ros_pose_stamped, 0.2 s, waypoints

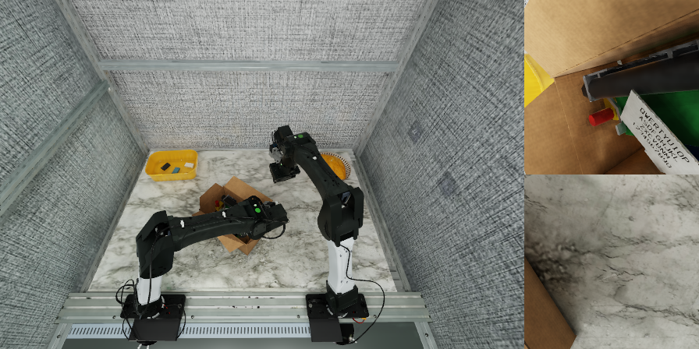R 410 -123 186, 18 20 -96, 39 -91 -11, 31. L 278 25 160, 68 34 -65, -59 -29 -76, 23. Camera -125 -52 873, 63 -1 -78, 0 -100 0
right_pose: {position: {x: 0.4102, y: -0.1225, z: 0.1864}, orientation: {x: -0.972, y: -0.193, z: -0.111, w: 0.080}}
right_gripper: {position: 0.0312}
left_pose: {position: {x: 0.2778, y: 0.0253, z: 0.1603}, orientation: {x: -0.772, y: 0.479, z: -0.217, w: 0.356}}
left_gripper: {position: 0.0232}

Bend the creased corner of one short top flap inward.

right_pose: {position: {x: 0.4095, y: -0.1225, z: 0.1859}, orientation: {x: -0.971, y: -0.194, z: -0.111, w: 0.080}}
right_gripper: {position: 0.0308}
left_pose: {position: {x: 0.2377, y: 0.0222, z: 0.1843}, orientation: {x: -0.773, y: 0.482, z: -0.211, w: 0.354}}
left_gripper: {position: 0.0165}
